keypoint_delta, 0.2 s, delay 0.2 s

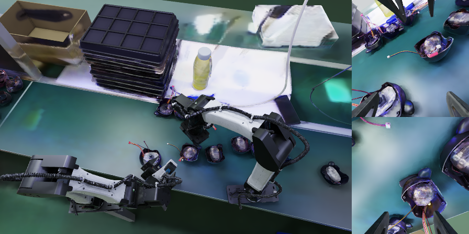R 64 824 374, -5 100 -1, 61 3 -79, 58. L -50 844 259, 39 47 79, 73 36 -58, 90. Camera 925, -1 86 50, 100 1 0

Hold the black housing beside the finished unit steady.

R499502503504502484493496492 L558530488509416555457468509
